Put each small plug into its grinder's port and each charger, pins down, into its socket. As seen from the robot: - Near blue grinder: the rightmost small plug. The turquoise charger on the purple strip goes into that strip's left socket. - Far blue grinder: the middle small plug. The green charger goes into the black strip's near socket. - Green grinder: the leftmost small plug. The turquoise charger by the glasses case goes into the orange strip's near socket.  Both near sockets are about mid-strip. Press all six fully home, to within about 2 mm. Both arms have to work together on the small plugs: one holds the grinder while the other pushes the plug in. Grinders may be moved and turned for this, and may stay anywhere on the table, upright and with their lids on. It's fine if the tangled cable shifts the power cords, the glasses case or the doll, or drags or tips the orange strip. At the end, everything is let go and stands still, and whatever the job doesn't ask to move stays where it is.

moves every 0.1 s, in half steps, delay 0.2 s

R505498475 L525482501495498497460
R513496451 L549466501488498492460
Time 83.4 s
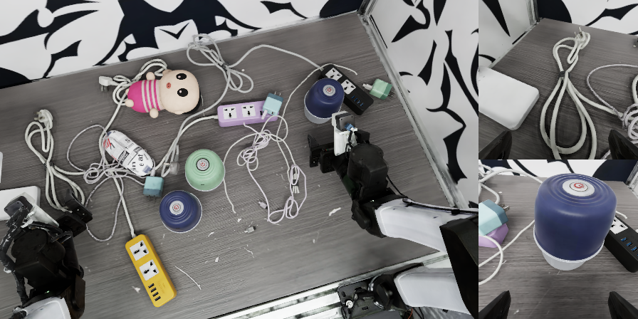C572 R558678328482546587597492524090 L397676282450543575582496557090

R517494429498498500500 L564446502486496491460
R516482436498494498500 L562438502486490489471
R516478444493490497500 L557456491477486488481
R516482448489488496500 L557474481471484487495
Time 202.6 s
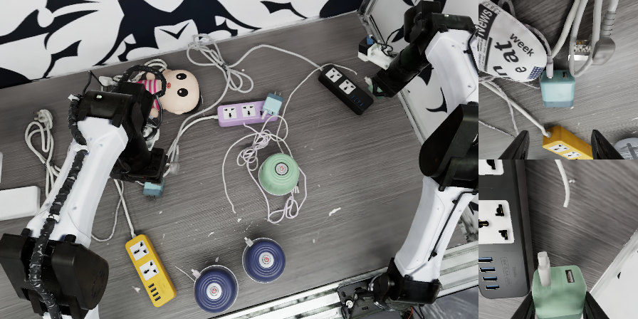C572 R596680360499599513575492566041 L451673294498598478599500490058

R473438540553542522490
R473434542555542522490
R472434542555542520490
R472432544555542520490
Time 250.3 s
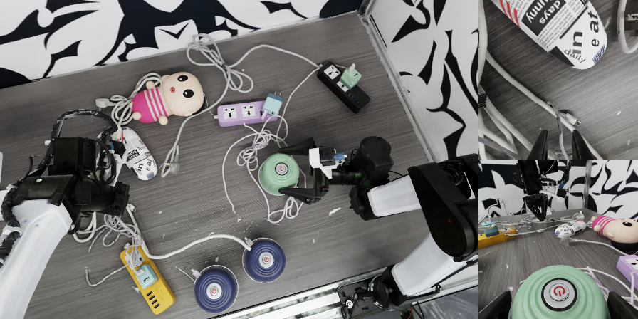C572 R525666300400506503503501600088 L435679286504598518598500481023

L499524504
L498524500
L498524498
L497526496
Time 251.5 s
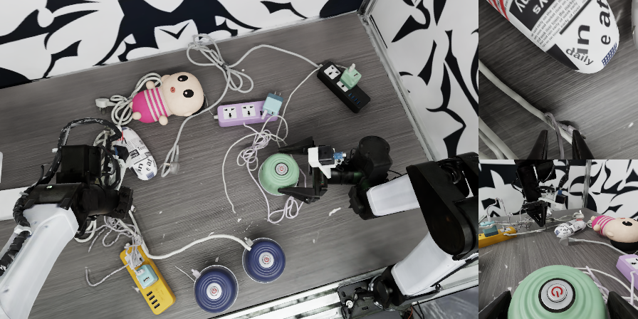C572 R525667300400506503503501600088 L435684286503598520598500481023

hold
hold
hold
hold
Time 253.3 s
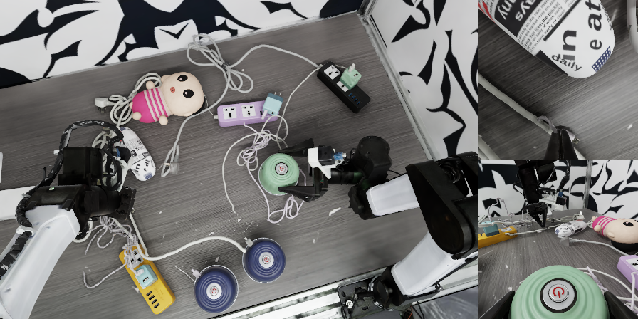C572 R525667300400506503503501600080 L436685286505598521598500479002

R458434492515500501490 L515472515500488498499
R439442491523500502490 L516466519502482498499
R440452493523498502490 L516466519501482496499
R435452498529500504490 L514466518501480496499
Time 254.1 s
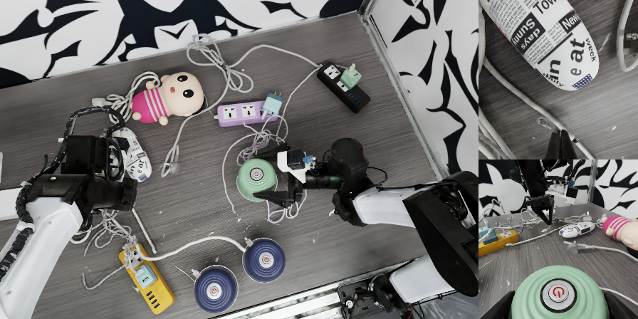C572 R510664295401513502502502600080 L437679289500598521599502489002

R412454509545506512490 L511462514497470496499
R410448509547506513490 L510464510494468499499
R408446510548506515490 L509466506490466500499
R410448507545506514490 L509464506486464501499
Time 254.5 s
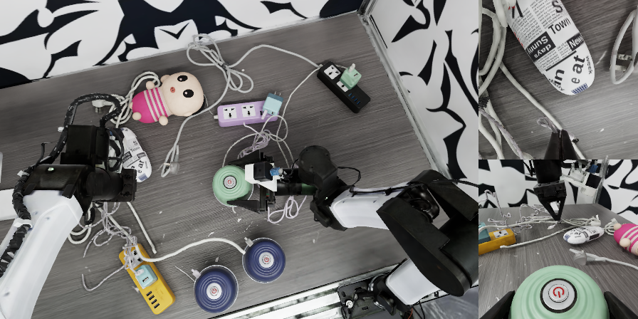C572 R495666292401517502500492600080 L438674292498598521600502501002

R409452505543506514490 L509464502484462501499
R411456503541506512490 L508462498482458501499
R417458504537504511490 L507466495482460500499
R427468504532504510490 L511468492482462501499
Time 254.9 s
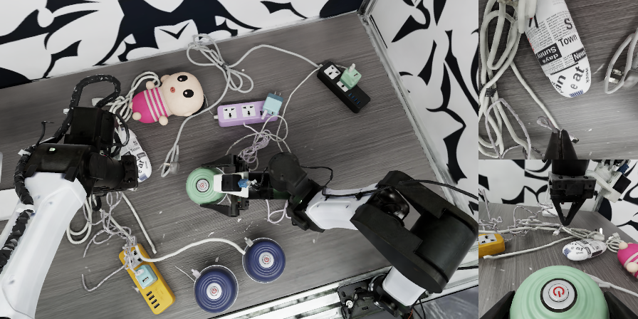C572 R483666290401517503500480598080 L439669295494598517599504513002

R440474506529504511490 L512472488482464501499
R452476507527504511490 L514476487482470501499
R469486506520504510490 L519482484486476501499
R481492506518504509490 L523488481488480500499
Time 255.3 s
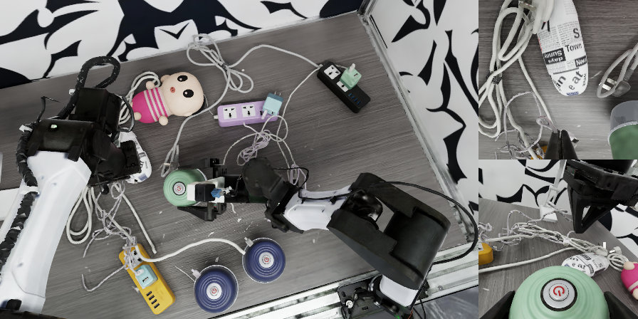C572 R470666289401515505500468595080 L441663298490599510595506531002

R489494506514504508490 L521492482490486500499
R493498507511504504490 L522492486494490499499
R495500507509504502490 L518494490496492499499
R497502507509504502490 L521496492498492498499
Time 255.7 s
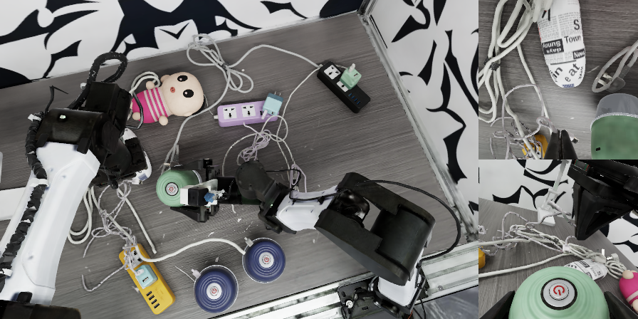C572 R467666289401513506501464593080 L444662296489599504593508537002

R497506507506504501490 L521494494498494498499
R497510507506504501490 L515494495
R499516506506504501490 L509494496
R499516506506504499490 L506496497
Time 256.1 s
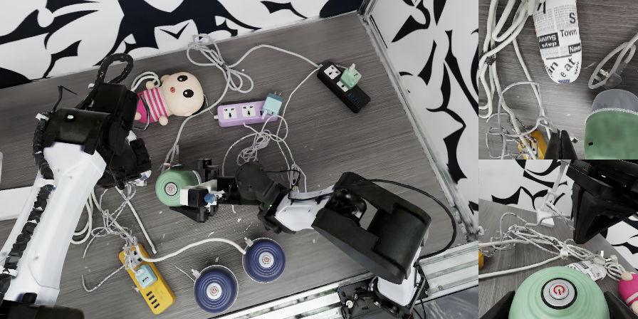C572 R466666289401511506501463593080 L446662295489599503592509538002

R501516506 L506496497
R501516506503504495490 L506496499
R501516506503504495490 L506496499
R501516506503504495490 L506496499
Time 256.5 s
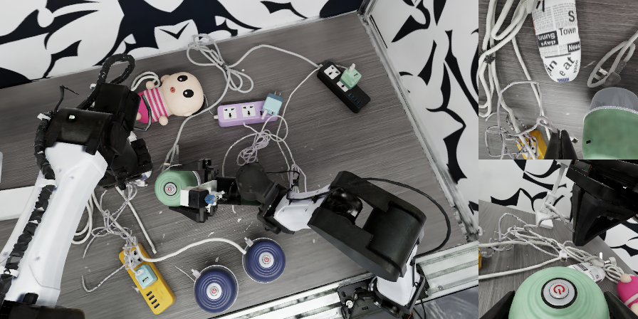C572 R466666289401509506502461592080 L446661295489599503592509539002

R502516508503504495490 L504498497
R502516508 L504498497
R502516508
R503516507499504494490
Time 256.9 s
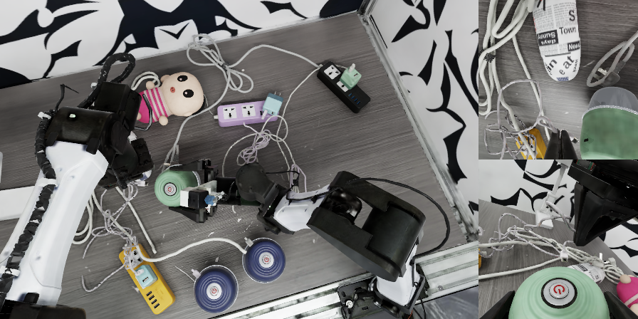C572 R466666289401509506502460592080 L447661295489599502591509540002

R503516506499504494490
R503516504497502494490
R502514502497502494490
R502514502495500495490
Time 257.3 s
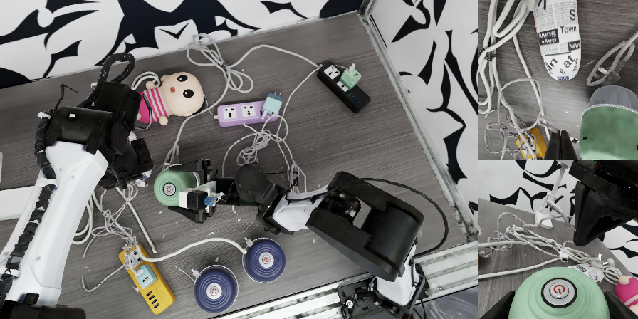C572 R465666289401509507503459591080 L447661295489599502591509540002

R502512502
R502510502
R502510502
R504510501
R504510501
R504510501
R504510501
R504510501
R504510499
R504510499
R504510499
R504510499 L500502502511506502499
R504510499 L502502502523510502499
R502510500 L502502502529514503499
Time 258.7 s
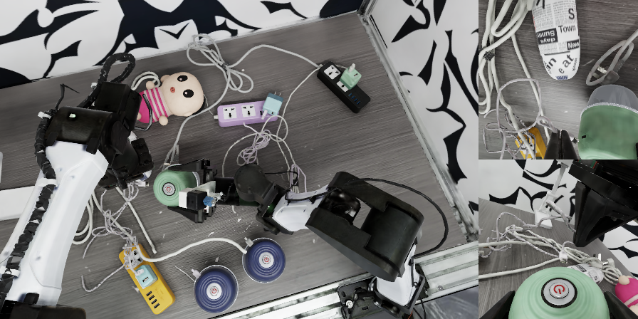C572 R465666289401509507503459591080 L447661295490599502591509540002

R502510500 L502484508539516503499
R502510500 L502470522542514504499
R502510500 L505474524540512505499
R502510500 L503478524529508504499
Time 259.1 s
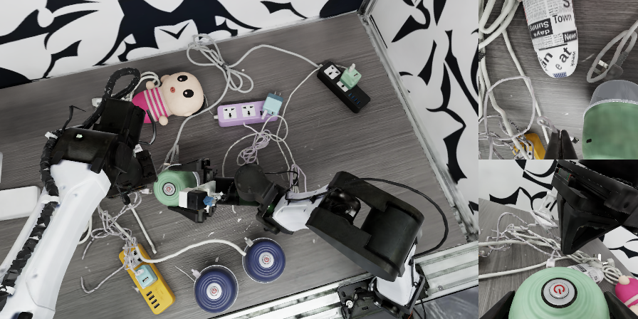C572 R465666289401509507502459591080 L448665292490599507593507536002

R502510500 L497484517519504504499
R502510500 L493482516515502503499
R502510500 L492484510513502504499
R502510500 L491484506511502504499
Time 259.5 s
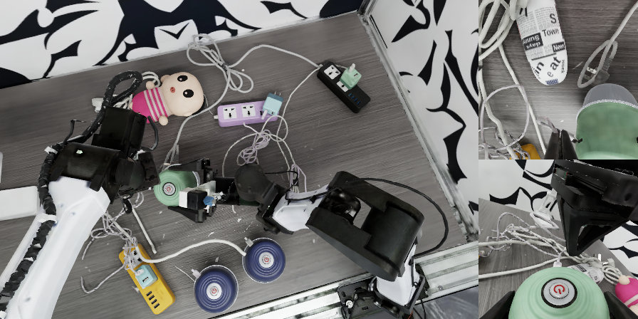C572 R465666289401509507502459591080 L450664294490598519595503532002

R502510500 L491484504509500502499
R502510500 L493484503509500502499
R502510500 L494488503506500501499
R502510500 L496494501
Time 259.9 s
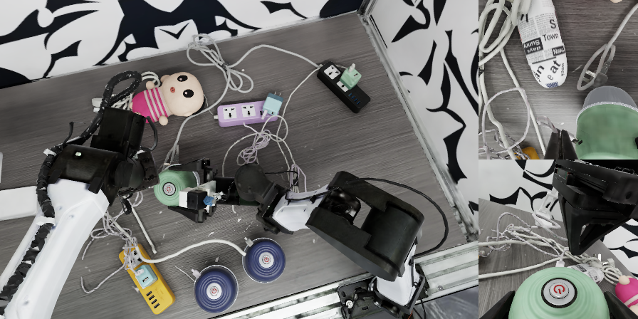C572 R465666289401509507502459591080 L449663294490597521595503531002

R502510500
R502510500
R502510500
R502510500
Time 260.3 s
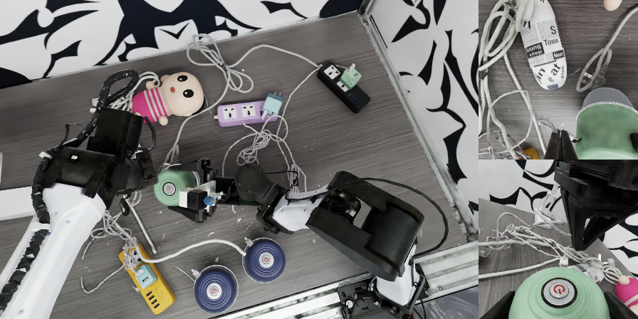C572 R465666289401509507502459591080 L449661295490596525595502531002

R502510500 L502504502
R502510500 L505506503
R502510500 L503504504
R502510500 L502506502
R502510500 L500506502
R502510500 L500506502
R502510500 L500506502
R502510500 L500506502
R502510500 L500504502
R502510500 L502504502
R502510500 L502504502
R502510500 L500504502
R502510500 L500504502
R502510500 L500504502
R502510500
R502510500
R502510500
R502510500
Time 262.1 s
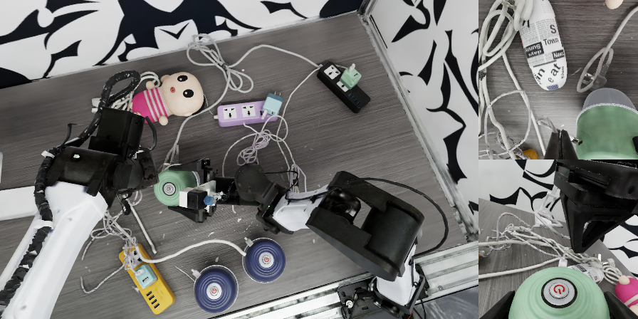C572 R465666289401509507502459591080 L449662295489597524595503531002

R502510500
R502510500 L506496501
R502510500 L510496500
R502510500 L512498500
R502510500 L514500497
R502510500 L511500496500502498499
R502510500 L511500496
R502510500 L509500496
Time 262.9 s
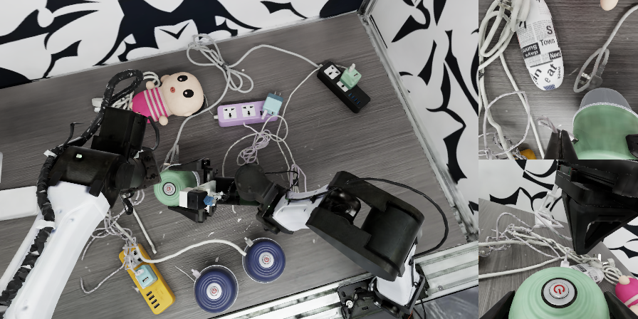C572 R465666289401509507502459591080 L450662295490596525595502531002

R502510500 L507500497
R502510500 L507500497
R502510500 L507500497
R502510500 L507500497
R502510500 L507500497
R502510500 L507500497
R502510500 L507500497
R502510500 L506500497
R502510500 L506500497
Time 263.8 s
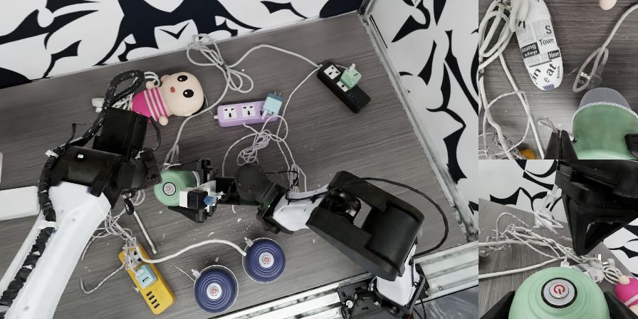C572 R465666289401509506502459591080 L451662295489596525595503530002

R502510500 L506500497
R502510500 L504500497
R502510500 L504500497
R502510500 L504500497
R502510500 L504500497
R502510500 L504500497
R502510500 L504500497
R502510500
R500510498
R502510498
R500510500
R502510500
R500510498 L508498498499502496499
R502510498 L514496497
R502510498 L519496494497504494499
R502510500 L525498493493506493499
R500510498 L524496495491506494499
R500510498 L524494499489506494499
R500510498 L525498501491506494499
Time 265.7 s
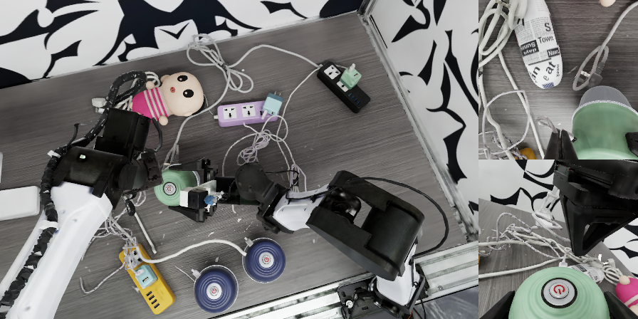C572 R466666289401509506502459591080 L451662295489596524595503530002

R500510498 L524502499497506493499
R500510498 L522500498502506491499
R500510500 L522502498508504490499
R500510498 L522500496512504489499
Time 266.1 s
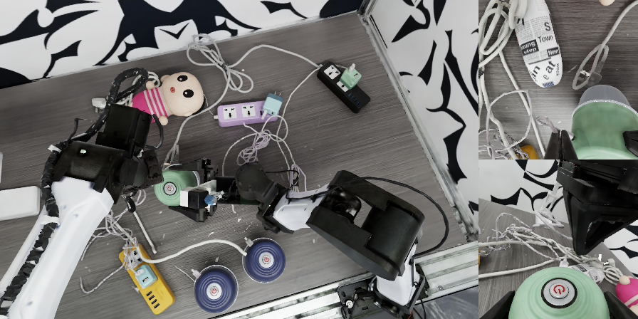C572 R466666289401509506502459591080 L451662295489597522595504530002

R500510498 L522496496516504489499
R500510498 L522496498508504490499
R500510498 L522496500500506492499
R500510498 L523496504495506493499
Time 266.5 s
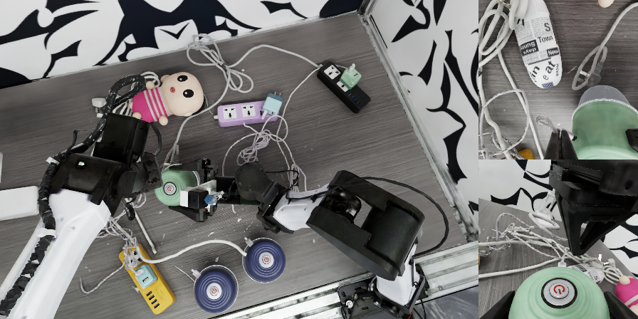C572 R466666289401509506502459591080 L451662294490596527595501531002

R500510498 L524496506491506494499
R500510498 L527498503489508494499
R500510498 L530504498490508492499
R500510498 L530502496492508491499
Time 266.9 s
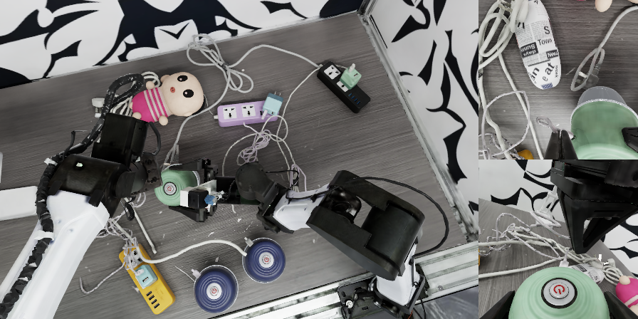C572 R466666289401509506502459591080 L451661295490596527595501531002

R500510498 L530502498494508491499
R500510498 L524502499495506493499
R500510498 L516502501495504495499
R500510498 L513502502495504497499
R500510498 L507502503495502497499
R500510498 L503502504496502499499
R500510498 L503502504
R500510498 L503502504
R500510498 L503502504
R500510498 L503502504
R500510500 L503502504
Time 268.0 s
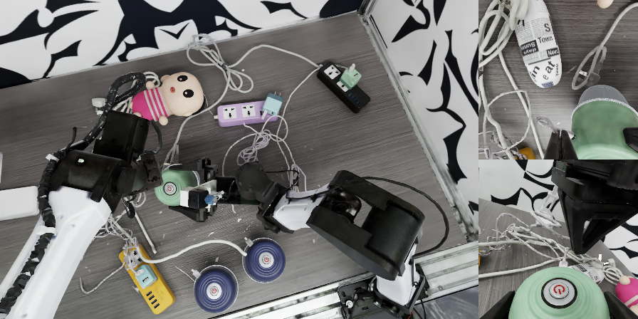C572 R466666289401509506502459591080 L451661294490596526595502531002

R500510498 L502502502
R500510498
R500510498
R500510498
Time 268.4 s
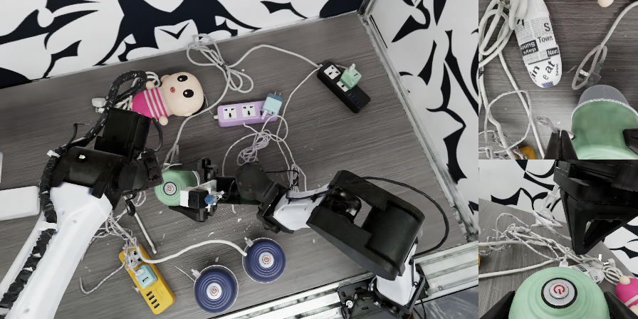C572 R466666289401509506502459591080 L452661295489596524595503530002

R500510498
R500510498
R500510498
R500510498
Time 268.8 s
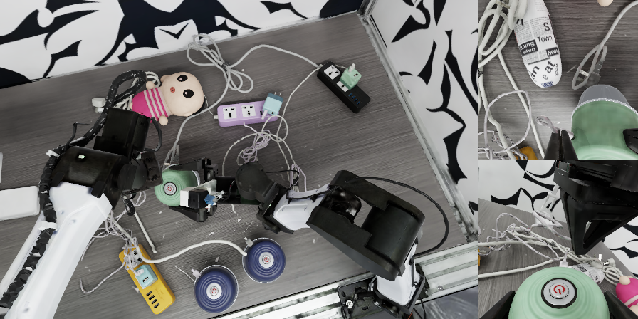C572 R466666289401509506502459591080 L451661295490597524595502530002

R500510498 L502502502500498500499
R500510498 L505504503500496502499
R500510498 L505504503
R500510498 L504502501
R500510498
R500510498
R500510498
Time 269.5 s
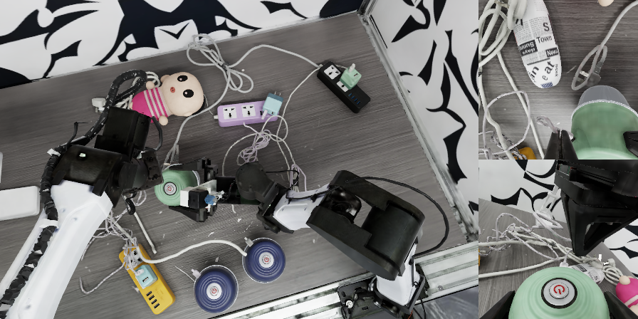C572 R466666289401509506502459591080 L452662295490597524595503530002

R500510498
R500510498
R500510498
R500510498
R500510498
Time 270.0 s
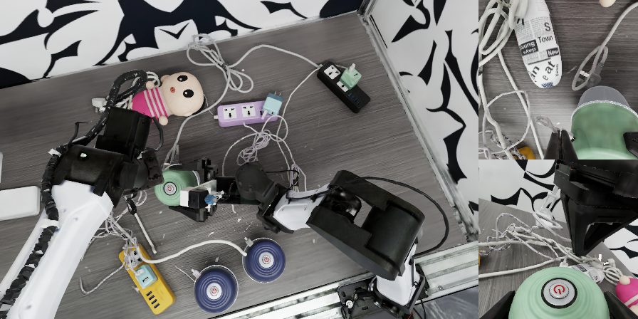C572 R466666289401509506502459591080 L452662295489597524595503531002

R500510498
R500510498
R500510498
R500510498 L512496500501504496499
R500510498 L524492497501506494499
R500510498 L529494494495508493499
R500510498 L533494494488510492499
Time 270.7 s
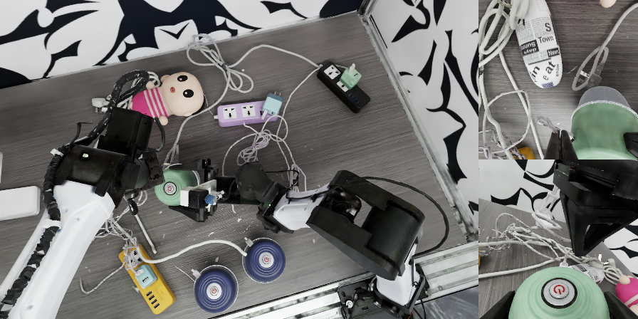C572 R466666289401509506502460591080 L452662295488596524595504532002

R500510498 L531498494482508493499
R497510496 L524494499480506494499
R497510494 L522494498492506491499
R497510493 L522492496504506489499
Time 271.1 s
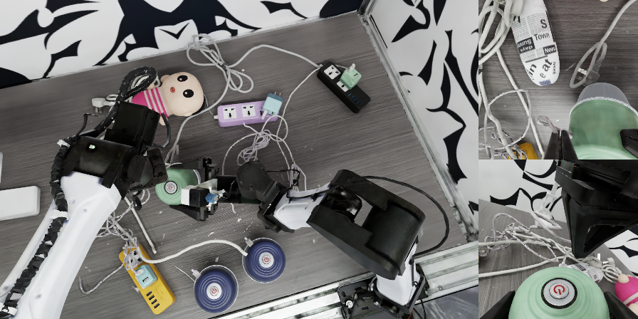C572 R466666290401509506502460592080 L453662295487597520595506530002

R496510491 L521492492518506486499
R497510493 L521492492528504484499
R497510493 L520492490530504484499
R496510491 L520494488530504484499
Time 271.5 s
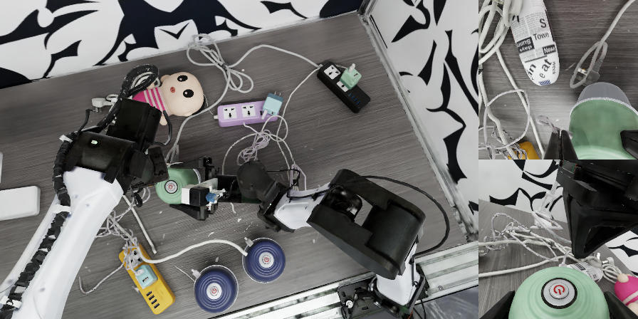C572 R466666290401509506502460592080 L453662295487597520595506530002

R497510493 L520494490516504487499
R497510493 L521494492502506489499
R495510493 L522494496489506494499
R495510493 L522494500483506495499
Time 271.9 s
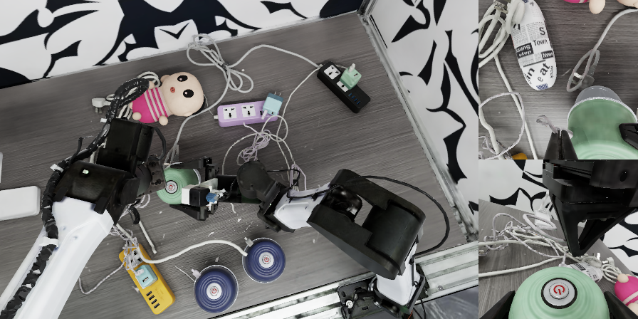C572 R466666290401509506502460592080 L453661295490594532595500531002

R495510493 L526494497484508493499
R495510493 L529494494492508491499
R494510491 L529494494498508490499
R495510493 L529494494500508488499
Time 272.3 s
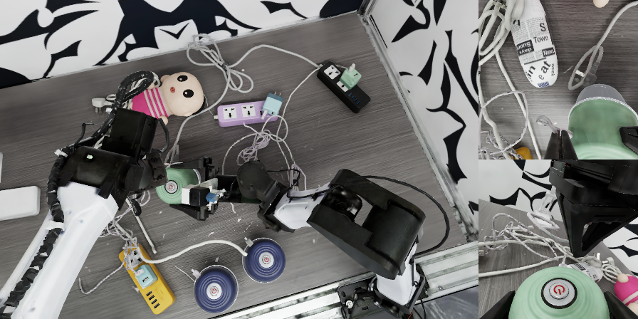C572 R466666290401509506502460592080 L453662295489596525595503531002

R495510493 L521494494498506490499
R494510491 L517494495498506492499
R495510493 L511494496499504494499
R495510493 L506494497
R494510491 L502496498499502496499
R495510493 L502496498
R495510493 L502496498
R495510493 L502496498
R495510493 L502496498
R495510493 L502496498
R495510493 L502496498
R495510493 L502496498
R495510493 L502496498
R495510493 L502496498
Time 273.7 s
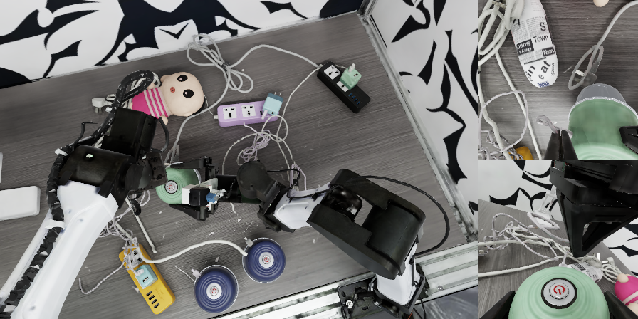C572 R466666290401509506502460592080 L453662295489596524595503531002

R495510493 L502496498
R495510493 L502496498
R495510493 L502496498
R495510493 L502496498
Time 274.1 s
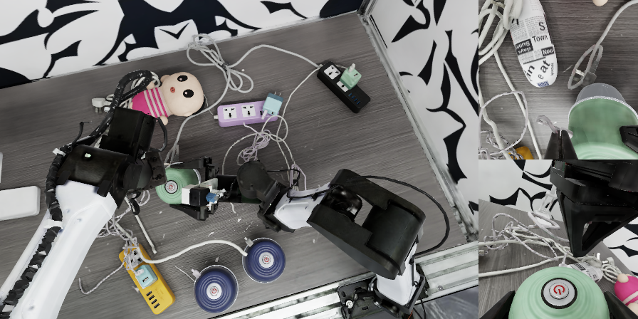C572 R466666290401509506502460592080 L453662295490597524595502530002

R495510493 L500494502500500500535
R495510493 L497492507500500500535
R495510493 L483486520501496504523
R495510493 L454484533501488516500
R495510493 L442482546500474518500
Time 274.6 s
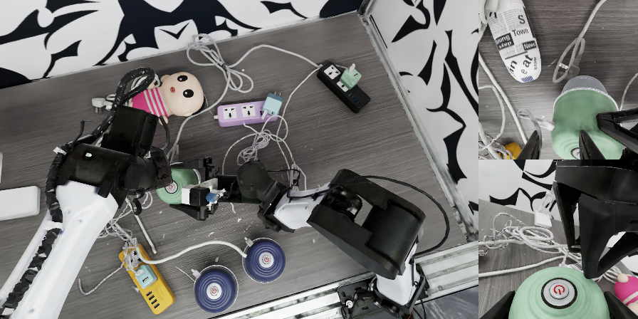C572 R466666290401509506502460592080 L459660295499597523596494527036

R494510491 L434486549496464519500
R495510493 L421504534486450521500
R495510493 L412518521480440522500
R497496494 L412522511478434521500
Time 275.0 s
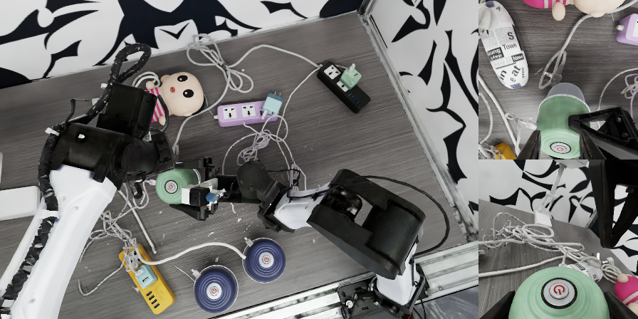C572 R466666290401509506502460592080 L462653301504597525594488531036

R498480498 L414522507478432521500
R498474502491502498490 L414520507478430521500
R502466508484502501490 L414520507476430523500
R502466512471500508490 L419524501478446525500
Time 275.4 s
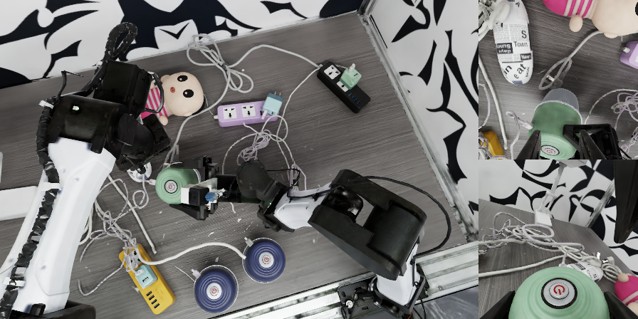C572 R466666290401510507502461592080 L459651306504598518584487553036

R501466516460500512490 L421530491481462528500
R501466514454498515490 L424532484483476530500
R498466509450496516490 L425530490488482531500
R494470499459494518490 L426528498492484530500
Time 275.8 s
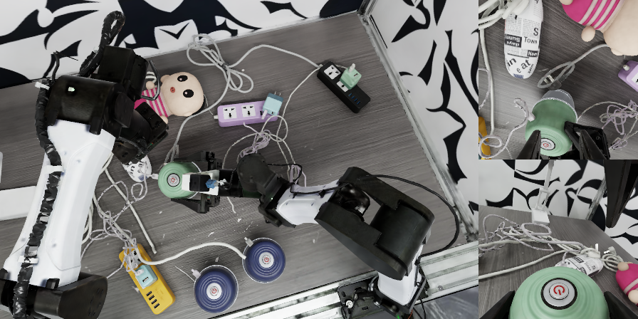C572 R468666294401512509505475597080 L458650307503599513571488569036

R490474492467492517490 L427528502494486530500
R486480482481488516490 L431526503494488530500
R485486474489486514490 L443524501496492529500
R484484470496486513490 L457516500497496525500
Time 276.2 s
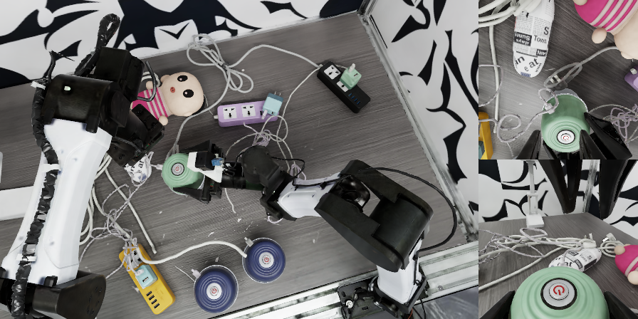C572 R469666299401511511511496599080 L455651306502599510568491573036

R484490470498488511490 L467504500500498522500
R484496470498488509490 L474496505503500518500
R484496470497488507490 L480494504505500513500
R484500470497488505490 L489496504503500507500
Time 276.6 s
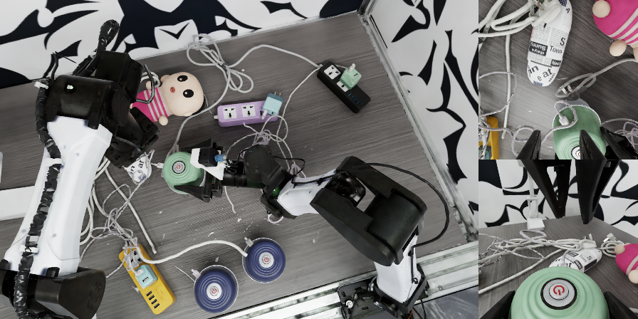C572 R469666300401508510510499600080 L451654306494600507567499574036

R486506470496490503490 L494496503
R486506470496490503490 L501494504
R486506470498490502490 L503494504
R486506470498490502490 L502494502
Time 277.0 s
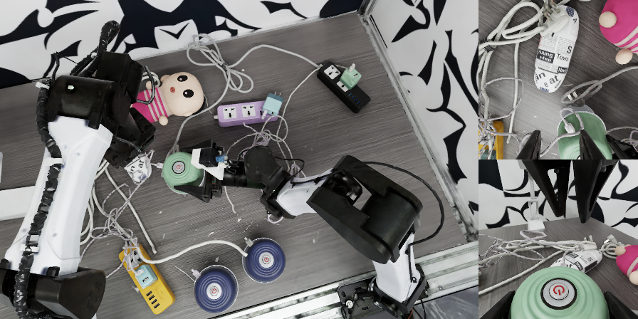C572 R469666300401507510510499600080 L449654306489599507567502575036

R486506470498490500490 L504494501
R486506470498490500490 L504494499
R486506470498490500490 L504494499
R486506470498490500490 L504494499
